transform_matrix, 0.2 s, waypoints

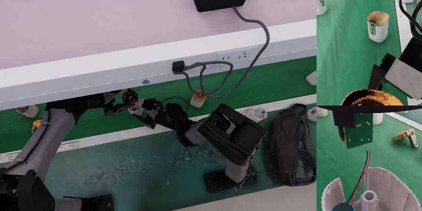R 330 25 74, 58 78 -21, 81 -58 7, 58. L 337 46 179, 9 -90 -44, -100 -6 -7, 55. Camera 55 -4 804, 35 -7 -93, -19 -98 0
right matrix: 0.073 0.809 0.583 0.330 0.212 -0.583 0.784 0.025 0.975 0.067 -0.214 0.074; gripper: 0.058
left matrix: -0.031 -0.996 0.086 0.337 -0.439 -0.064 -0.896 0.046 0.898 -0.065 -0.436 0.179; gripper: 0.055

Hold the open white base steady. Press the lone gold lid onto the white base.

right matrix: 0.072 0.809 0.584 0.330 0.210 -0.584 0.784 0.025 0.975 0.067 -0.212 0.074; gripper: 0.044
left matrix: 0.002 -0.998 0.069 0.335 -0.431 -0.063 -0.900 0.045 0.903 -0.028 -0.430 0.162; gripper: 0.044
